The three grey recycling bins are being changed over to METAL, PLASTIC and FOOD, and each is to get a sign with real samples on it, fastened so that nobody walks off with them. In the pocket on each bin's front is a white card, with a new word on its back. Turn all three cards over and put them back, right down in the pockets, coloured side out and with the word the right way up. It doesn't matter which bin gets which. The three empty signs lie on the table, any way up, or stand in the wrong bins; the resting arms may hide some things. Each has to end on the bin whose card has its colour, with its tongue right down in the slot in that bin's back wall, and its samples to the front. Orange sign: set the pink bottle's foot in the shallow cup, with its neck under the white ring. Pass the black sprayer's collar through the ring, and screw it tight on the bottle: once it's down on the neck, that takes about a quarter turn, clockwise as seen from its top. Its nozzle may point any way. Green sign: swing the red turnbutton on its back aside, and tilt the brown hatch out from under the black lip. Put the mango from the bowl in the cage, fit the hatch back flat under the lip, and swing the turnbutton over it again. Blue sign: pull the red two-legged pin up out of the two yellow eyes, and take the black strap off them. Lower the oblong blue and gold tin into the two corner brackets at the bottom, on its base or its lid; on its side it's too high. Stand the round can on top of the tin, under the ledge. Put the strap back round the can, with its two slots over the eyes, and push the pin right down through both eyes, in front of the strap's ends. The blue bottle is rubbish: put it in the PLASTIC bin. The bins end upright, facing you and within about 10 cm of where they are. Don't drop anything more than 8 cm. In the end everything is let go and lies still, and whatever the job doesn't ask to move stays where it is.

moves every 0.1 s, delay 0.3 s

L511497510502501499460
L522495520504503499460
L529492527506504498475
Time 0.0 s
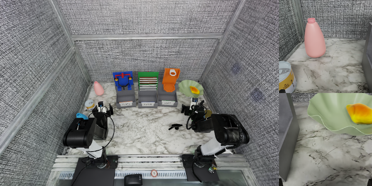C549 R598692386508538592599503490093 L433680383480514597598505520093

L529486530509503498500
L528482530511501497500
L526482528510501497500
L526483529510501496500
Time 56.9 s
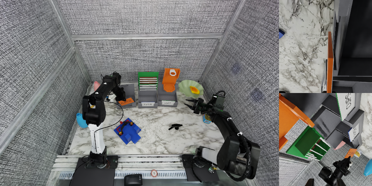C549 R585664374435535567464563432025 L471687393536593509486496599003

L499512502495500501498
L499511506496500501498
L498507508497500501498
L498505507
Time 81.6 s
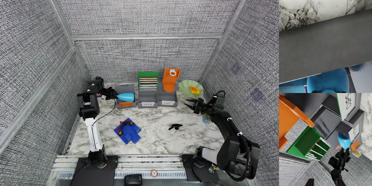C549 R585664374435535567464563432025 L454697413567571522494475597025

R498497514510503480500 L493493498500500500529
R499493517514503477500 L485486496
R502490519516504475500 L480479494
R504487521517505474500 L478473493
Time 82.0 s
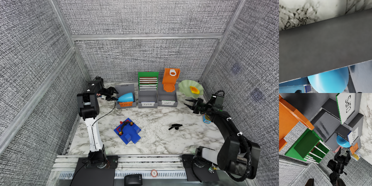C549 R583665375439540569470569434025 L453696412567570522494475597059

R504486521517505473500 L487479494
R504484522518505473500 L496486493
R506483522519506473500 L502491495
R506482522519506473500 L503492497
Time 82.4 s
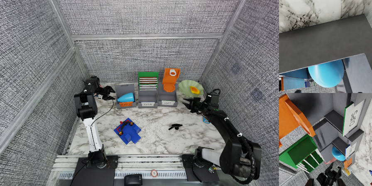C549 R582665379450545574486580442025 L446692411567570524492475597059

R506482522519506473500 L503492498
R506482522518506473500 L503492499
R507483522518506473500 L502492500
R507485523518507473500 L501492501
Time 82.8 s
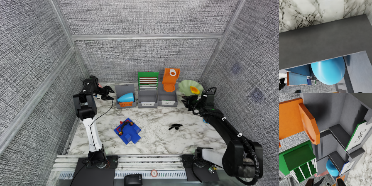C549 R581663384462545581506588454025 L446692410567571522493477597059

R507486523517507473500 L500494501
R506487522517507474500 L500495500
R506487521517507474500 L500497500
R506488520517507474500 L500497500
